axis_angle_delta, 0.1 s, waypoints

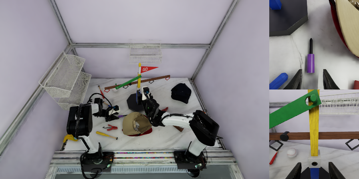R 377 13 250, 97 25 0, 25 -97 -1, 48. L 292 201 35, 13 -76 -64, -99 -17 0, 38. Camera -130 74 885, 64 -2 -77, -1 -100 1

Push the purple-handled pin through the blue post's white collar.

right position: 0.1 0.0 0.0; rotation: -0.88 -0.41 0.22 0.2; gripper: 4.8
left position: 0.3 -2.3 -2.5; rotation: -0.05 -0.01 1.00 1.0; gripper: 3.8
